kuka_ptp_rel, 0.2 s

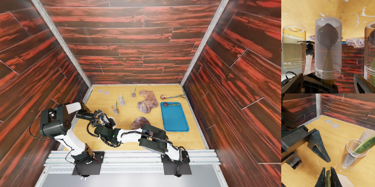R joints 77 123 83 14 46 15, 246 211 144, 84 44 -32, 49 -87 9, 10. L joints 18 109 62 -83 57 -45, 244 241 110, -7 -90 -42, 100 -8 0, 83. Camera -46 -66 797, 64 0 -77, -1 -100 -1

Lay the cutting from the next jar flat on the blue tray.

R: PTP_REL {A1 0.01, A2 -0.05, A3 -0.03, A4 -0.04, A5 0.22, A6 0.22}
R: GRIP(0.0)
L: GRIP(83.9)
